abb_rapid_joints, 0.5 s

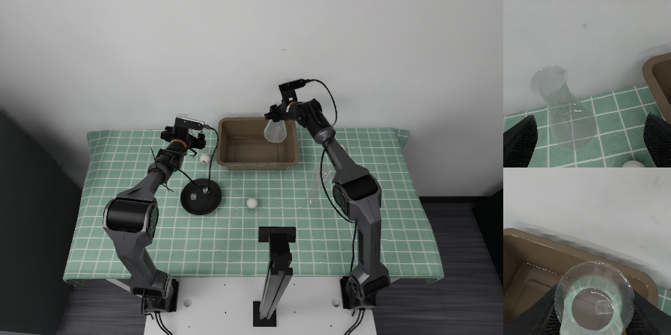R joints 23 122 -117 1 44 2, 548 -74 225, 65 27 -71, 36 -93 -3, 42. L joints -7 100 -61 6 -4 1, 497 237 180, 86 -7 -50, -17 -97 -16, 80. Camera -166 30 1013, 52 -1 -85, -1 -100 0
T_ROB_R: MoveAbsJ [23.4,121.6,-117.4,0.7,44.0,1.7], vmax, fine, tool0;
T_ROB_R: g_MoveTo 41.6;
T_ROB_L: MoveAbsJ [-6.8,99.5,-61.2,6.3,-4.2,1.4], vmax, fine, tool0;
T_ROB_L: g_MoveTo 80.1;

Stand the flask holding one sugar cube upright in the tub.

T_ROB_R: MoveAbsJ [22.7,121.2,-118.4,0.7,44.0,0.1], vmax, fine, tool0;
T_ROB_R: g_MoveTo 0.0;
T_ROB_L: MoveAbsJ [-0.8,107.9,-82.1,-10.3,19.6,8.0], vmax, fine, tool0;
T_ROB_L: g_MoveTo 75.4;
